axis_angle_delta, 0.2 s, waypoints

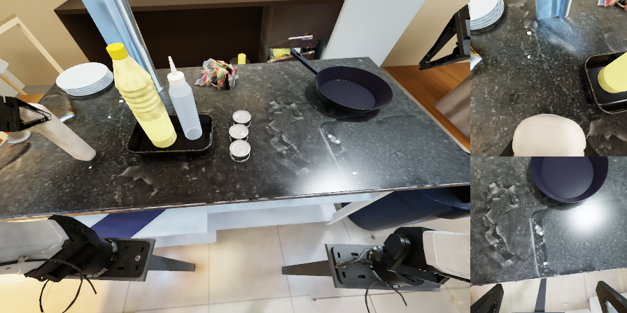R 279 -356 305, 47 1 -88, 0 -100 -1, 95. L 264 471 190, 66 -11 -74, -11 -99 4, 47. Camera -21 2 459, 56 3 -83, 3 -100 -1

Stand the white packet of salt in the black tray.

right position: 0.0 0.0 0.0; gripper: 9.5
left position: 0.4 0.2 5.0; rotation: 0.56 -0.81 -0.16 2.9; gripper: 0.2
